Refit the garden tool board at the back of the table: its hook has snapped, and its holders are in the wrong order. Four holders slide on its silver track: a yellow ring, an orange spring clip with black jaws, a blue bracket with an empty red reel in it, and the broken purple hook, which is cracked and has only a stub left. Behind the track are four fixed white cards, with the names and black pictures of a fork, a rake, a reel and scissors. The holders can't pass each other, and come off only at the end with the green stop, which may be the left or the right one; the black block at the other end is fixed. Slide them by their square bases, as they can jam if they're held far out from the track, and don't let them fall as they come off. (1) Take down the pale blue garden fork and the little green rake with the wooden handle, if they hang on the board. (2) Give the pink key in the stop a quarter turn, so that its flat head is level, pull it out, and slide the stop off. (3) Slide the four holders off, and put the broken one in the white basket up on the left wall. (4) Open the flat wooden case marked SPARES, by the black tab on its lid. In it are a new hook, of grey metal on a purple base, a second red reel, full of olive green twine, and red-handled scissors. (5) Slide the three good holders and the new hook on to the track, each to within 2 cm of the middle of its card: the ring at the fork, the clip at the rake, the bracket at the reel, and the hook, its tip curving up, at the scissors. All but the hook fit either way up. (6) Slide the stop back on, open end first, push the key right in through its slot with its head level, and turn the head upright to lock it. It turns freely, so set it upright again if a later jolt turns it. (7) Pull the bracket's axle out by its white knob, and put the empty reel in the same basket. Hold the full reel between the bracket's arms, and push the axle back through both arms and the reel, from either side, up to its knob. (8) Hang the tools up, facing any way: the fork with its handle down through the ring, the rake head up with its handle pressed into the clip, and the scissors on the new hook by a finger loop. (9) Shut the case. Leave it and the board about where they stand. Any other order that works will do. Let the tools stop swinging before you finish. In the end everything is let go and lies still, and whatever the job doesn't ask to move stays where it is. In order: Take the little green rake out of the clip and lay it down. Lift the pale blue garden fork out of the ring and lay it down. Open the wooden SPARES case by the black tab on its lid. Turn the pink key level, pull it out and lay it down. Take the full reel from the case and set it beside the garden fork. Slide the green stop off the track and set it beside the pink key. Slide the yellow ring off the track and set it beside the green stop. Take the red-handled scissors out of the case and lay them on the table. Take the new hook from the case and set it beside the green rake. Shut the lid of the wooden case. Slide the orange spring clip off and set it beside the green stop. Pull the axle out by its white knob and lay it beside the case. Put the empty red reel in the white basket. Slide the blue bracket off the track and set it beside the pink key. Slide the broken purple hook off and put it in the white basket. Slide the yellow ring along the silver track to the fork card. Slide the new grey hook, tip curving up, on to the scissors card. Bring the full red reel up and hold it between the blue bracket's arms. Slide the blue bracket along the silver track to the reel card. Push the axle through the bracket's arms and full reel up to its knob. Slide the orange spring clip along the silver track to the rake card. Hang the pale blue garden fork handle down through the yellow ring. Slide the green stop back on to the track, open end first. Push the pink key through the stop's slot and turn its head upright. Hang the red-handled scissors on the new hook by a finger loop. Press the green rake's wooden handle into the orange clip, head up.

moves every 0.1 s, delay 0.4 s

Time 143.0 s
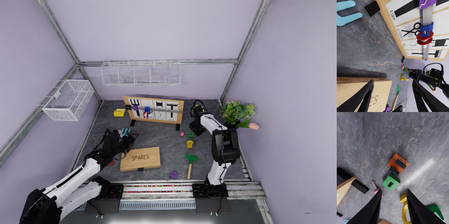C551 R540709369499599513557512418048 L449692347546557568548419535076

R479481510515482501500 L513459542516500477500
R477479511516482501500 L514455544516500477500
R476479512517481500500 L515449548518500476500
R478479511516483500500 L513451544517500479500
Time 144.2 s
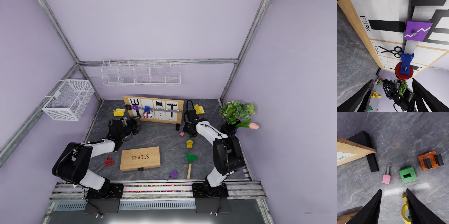C551 R528706365493594534591520463048 L455685379557527578506404529076

R470469515524476497500 L508479505508502496500
R469468515524476497500 L506485502506502497500
R468467514524476497500 L504492500504502498500
R468467513524476497500 L501495500
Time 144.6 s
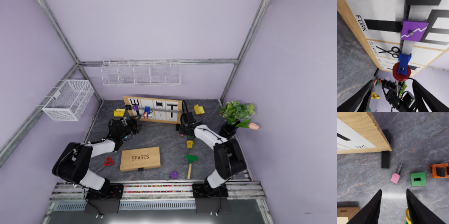C551 R522705364490589545598517488048 L455683380557524578505404526076

R468466512524476498500 L500498501
R468465511524475498500
R466464510524475498500
R465463510524474499500
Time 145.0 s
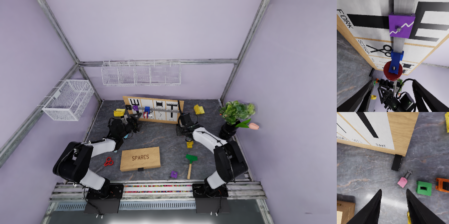C551 R517704365484583553599511513048 L457679380560518578502402521076

R464463509524474499500
R464464508523474499500
R464464507524474499500
R464464506524474499500
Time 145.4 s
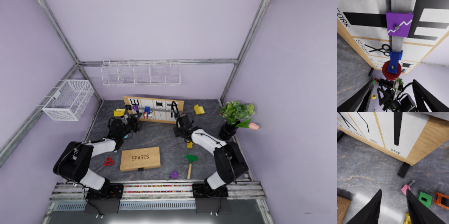C551 R513702366478577560594500535048 L458678380560517578502402520076

R465465506524475499500
R465465506524475499500
R466466506525476498500
R466467505525476498500
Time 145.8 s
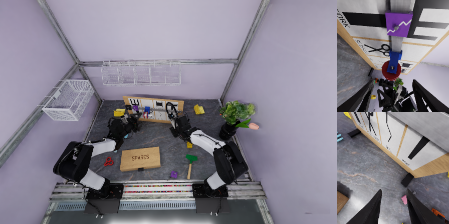C551 R508699368468570564583487555048 L458678381560517578502402520076

R467469505525476498500
R468470505525477497500
R469470505526478497500
R469469504526478497500
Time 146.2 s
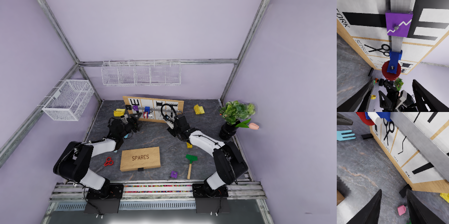C551 R503695370459561567568472567048 L458678381560517578502402520076

R470468504527478498500
R471467505528479498500
R471466504528479498500
R471466503529479498500
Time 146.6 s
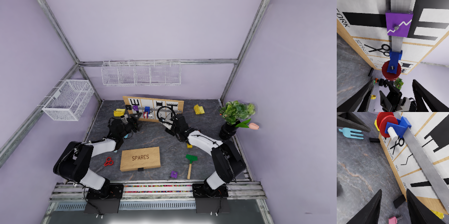C551 R498693373451553569551454572048 L458678381560517578502402520076

R471465503529479498500
R470464503529479498500
R469465504528480498500
R469464505526481500500
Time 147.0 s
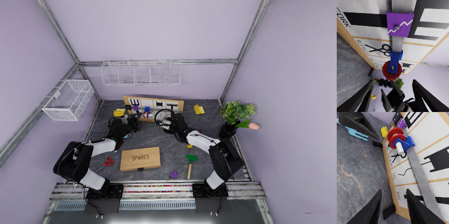C551 R494690376443545569534437569048 L458679380560517578502402520076

R471462505523484502500
R474463505518488504500
R477466505514491506500
R477469505511493507500
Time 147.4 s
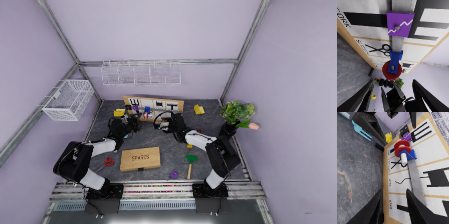C551 R490689379436538566517423561048 L458679380560517578502402520076

R478472505510494507500
R479472504509494507500
R480471504509495507500
R482470503509495507500
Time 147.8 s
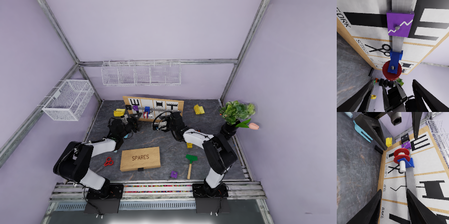C551 R486687382432534565510417554048 L458679380560517578502402520076

R484470502508495508500
R486471501508496507500
R487471501508496507500
R487471501508496507500
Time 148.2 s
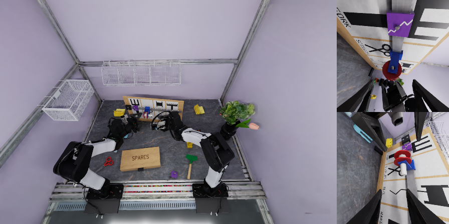C551 R484688383431533564509416554048 L458679380560517578502402520076

R487471501508496507500
R488474500507496507500
R492481500505497505500
R496489499502498503500
R499495500
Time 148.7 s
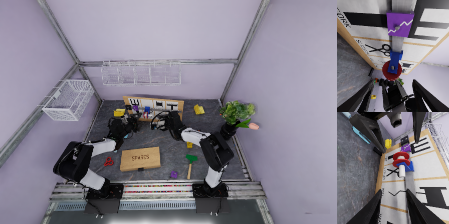C551 R483686384430531564509415552048 L458679380560517578502402520076

R500498500
hold
hold
hold
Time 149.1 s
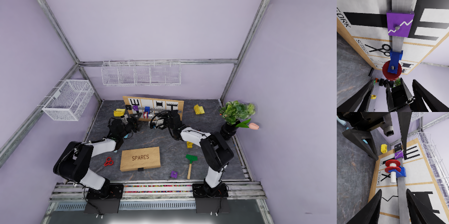C551 R480681385426525563512413548048 L458679380560517578502402520076

R494502504 L505501505
R488504507 L508502510
R484507509 L510502513
R488512507 L508501510
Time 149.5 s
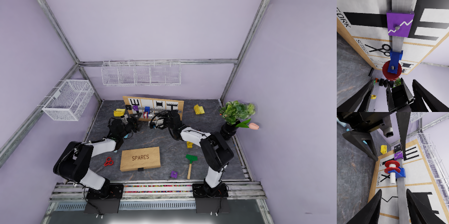C551 R479681385426524563512413548048 L458679380560517578502402520076

R492513507 L506499509
R494510508 L504498509
R494507508 L505498509
R494507507 L505498508
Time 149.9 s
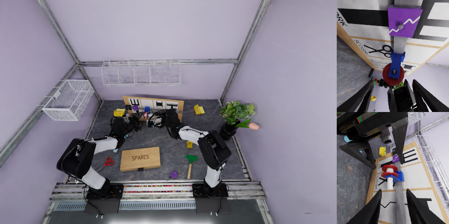C551 R475680386425523562512413548048 L460680383561518577503402521076

R494508507 L505498508
R494509508 L505498508
R496509506 L504498507
R498509504 L502498504
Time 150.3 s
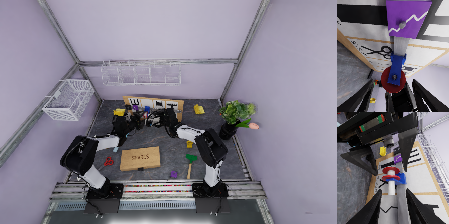C551 R473681388425524561512413548048 L462680386561519577503402521076

R500508502 L500498502
R500507502 L500497501
R500507502 L500497501
R500507502500502499494 L500497501501499499494
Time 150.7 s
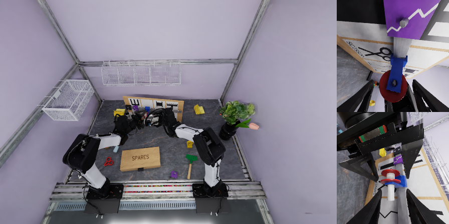C551 R471682389425523562512413548048 L463681388561519577503402521076

R500506502500501500494 L500497501501499499494
R500504501500501500488 L500498501501500499488
R501502501500500500488 L500499501501500499488
R501502500500500500488 L500499500500500500488
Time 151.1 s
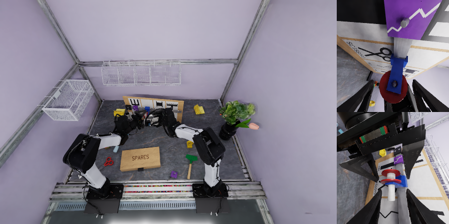C551 R471682390425524562512413548047 L463681388560519577503402521075

R501502500499500500488 L500500500500500500488
R501502500499500500488 L500500500500500500488
R501503499499500499488 L500500500500500500488
R501503499499500499490 L500500500500500500488
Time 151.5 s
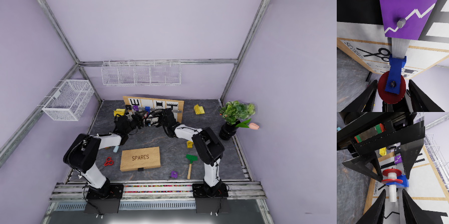C551 R471683390426524563513413548030 L463680388560517578503402520059

R501502499500500499492 L500500500499500500488
R501502500500500500492 L500501499499500500494
R501502500500500500495 L500501499499500500494
R501502500500500500495 L500501499499500500494
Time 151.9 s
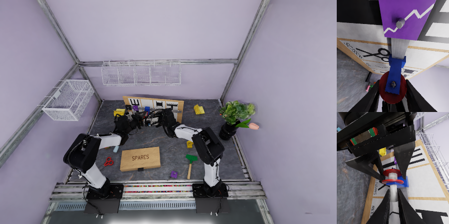C551 R471683390426524563513413548015 L463680388560517578503402519047

R501502500500500500504 L500501500500500500504
hold
hold
hold
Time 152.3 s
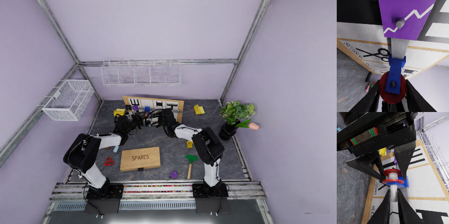C551 R471683390426524563513413548014 L463680388560517578502402519047

hold
hold
R506500499
R511500498
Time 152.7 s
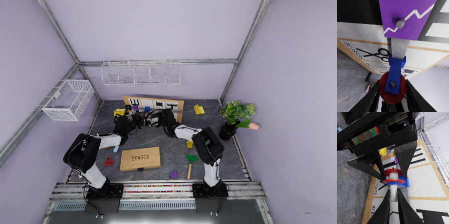C551 R471683390426524563513413548014 L463680388560517578502402520047

R523500496
R532501495
R533502494497500497500
R529500494498500497500
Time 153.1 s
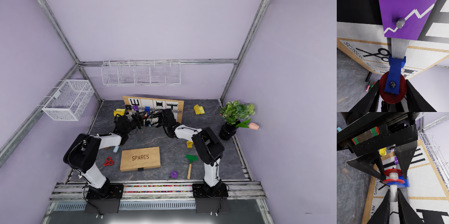C551 R471683390426523563513413547014 L464680388560517578502402520047

R523500494498499497500
R522500494
R520499495
R515496494
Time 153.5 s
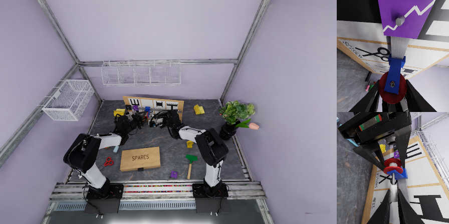C551 R478684389425522563514413547014 L464680388561517578502402519047

R508490493
R507486493502498501500
R508486494502498501500
R510487494502498501500
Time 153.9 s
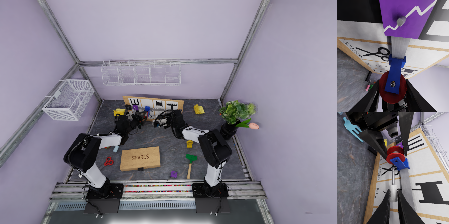C551 R486687389427525564513414549014 L464680388560517578502402520047

R509486495503498501500
R506485495503498501500
R502485495503497501500
R500483496503498501500
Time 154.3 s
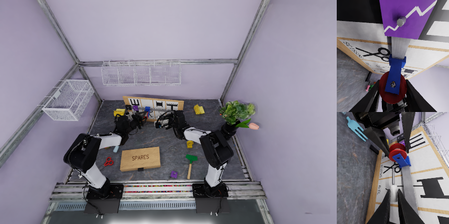C551 R488687388427526563513414550014 L464680388560517578502402520047

R501484496503498501500
R501484496503498501500
R501484496503498501500
R500487497
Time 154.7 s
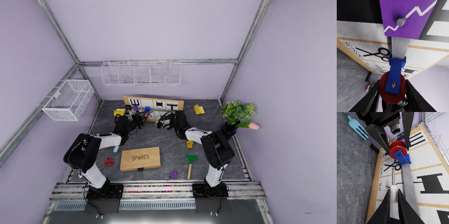C551 R490688388427527563512415550014 L464680388560517578502402520047

R500494498
hold
R500502500
hold
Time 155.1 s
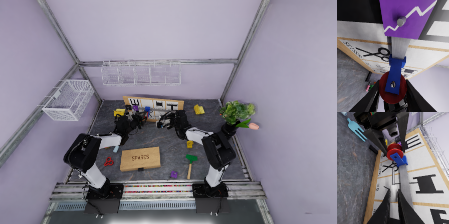C551 R490684387426524563513413548014 L464680388560517578502402520047

hold
hold
hold
hold
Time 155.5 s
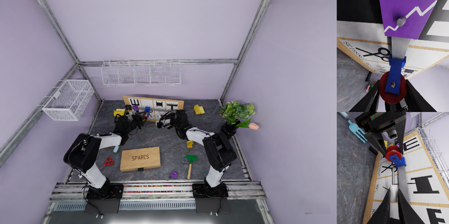C551 R490684387426524562512413548014 L464680388560517578502402520047

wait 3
R505497491 L498500488
R509495481 L497501476
R513498469497501501500 L496499467
R514503462493501501500 L496490464
R506516470485502502500 L491480466503499502500
R499528479479503503500 L486470468504498504500
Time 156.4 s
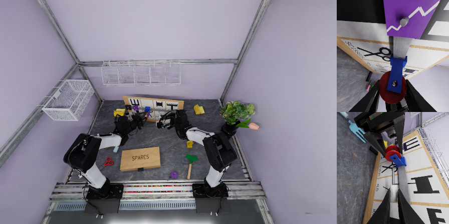C551 R490683386426524562512413548014 L463682387560518578503402521047

R495529488481502502500 L488472479504498504500
R494531488480502502500 L485474482503498507500
R495533489480503501500 L482482483500497511500
R493536488478502502500 L478478480500497513500
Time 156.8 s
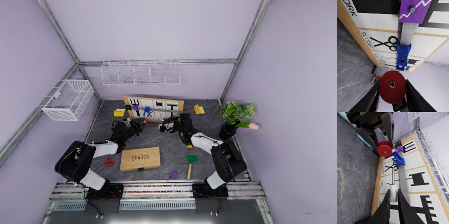C551 R494681377426525562515416552014 L461681375560519578504402521047

R494532490482502501500 L480480485501497511500
R494531491482502501500 L480480486501497512500
R493530490481502502500 L480478485500497513500
R492531488480502502500 L476468482502496513500
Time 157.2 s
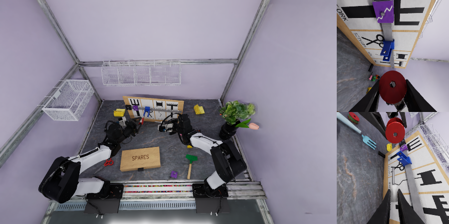C551 R493686374426531559518425563014 L457671369558517580508401515047

R492526490483501502500 L481469485503497510500
R492525489483501502500 L481472485502497511500
R491525489482500503500 L479477484500497512500
R490527488481500503500 L475470480502496513500
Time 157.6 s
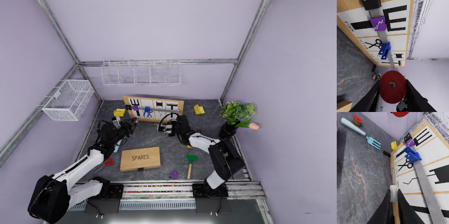C551 R492692371427538556522435573014 L451664364554521582518402513047

R491522490484500502500 L481472483503497511500
R490521490484500503500 L479473484502498512500
R489520490483500503500 L475476486501498514500
R488523489481501504500 L469472486501498515500
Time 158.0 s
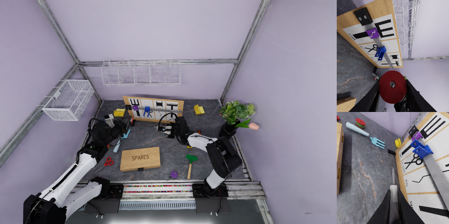C551 R490698368427544552525446581014 L445656361549522584526404510047

R488526487480501504500 L468467486502500516500
R488526487479501504500 L469469488502501516500
R489525487479500504500 L469474491501502517500
R491519489484500503500 L483486491499504513500
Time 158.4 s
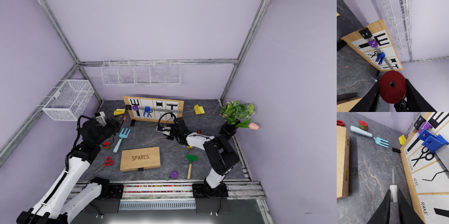C551 R489703366426549546527459587014 L437647358542524588536407509047

R491519489484500503500 L483486493499505513500
R490520488483500503500 L480486494498505514500
R489524487481500503500 L470477496500503515500
R490521487484500502500 L481479494501504512500
